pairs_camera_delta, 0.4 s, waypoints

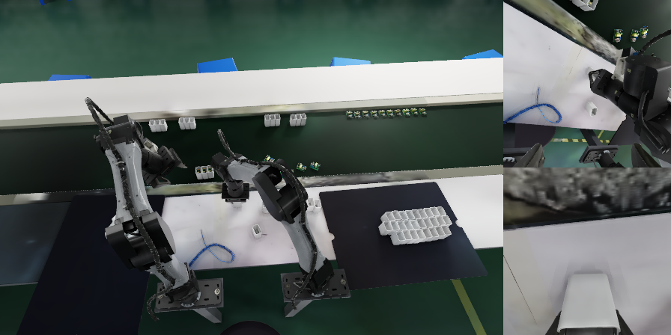R -57 134 1049, 2 57 82, 100 0 -2, 35. L -232 19 815, 39 30 87, 72 -69 -9, 70. Camera 984, -1 -56 -83

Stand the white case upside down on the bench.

R: position x=-1 y=-3 z=+1 rotation rx=-0.1 ry=-0.1 rz=+0.7 grip=-35 | L: position x=+0 y=+0 z=+0 rotation rx=+0.0 ry=+0.1 rz=+0.0 grip=-1
